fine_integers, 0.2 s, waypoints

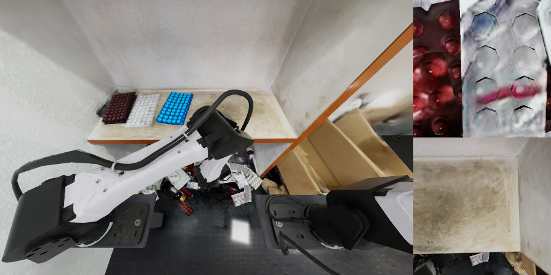R 281 -175 690, 49 -1 -87, 0 -100 1, 43. L 196 0 19, 31 1 -95, -1 -100 -1, 3. Camera 1 1 688, 58 1 -81, 0 -100 -1
28126,-17510,69006,30232,25,8006,4282,19628,-49,1882,-30950,127,-4968,311

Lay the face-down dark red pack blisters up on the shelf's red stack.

28112,-17597,69006,30236,-64,8082,4216,18785,339,1865,-30864,21,-5006,376
